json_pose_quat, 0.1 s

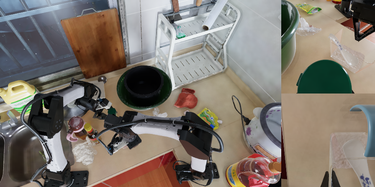R 145 -2 68, 4 2 -100, 85 52 5, 3. L 279 85 93, -35 -84 -42, -93 38 2, 40. Camera -112 -47 875, 55 -2 -83, -5 -100 -1
{"right": {"position": [0.145, -0.002, 0.068], "rotation": [0.013, 0.489, 0.872, 0.021], "gripper": 0.003}, "left": {"position": [0.279, 0.085, 0.093], "rotation": [0.450, 0.475, -0.697, 0.293], "gripper": 0.040}}

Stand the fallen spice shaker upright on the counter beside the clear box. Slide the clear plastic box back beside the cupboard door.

{"right": {"gripper": 0.000}, "left": {"position": [0.279, 0.083, 0.097], "rotation": [0.458, 0.467, -0.691, 0.307], "gripper": 0.033}}
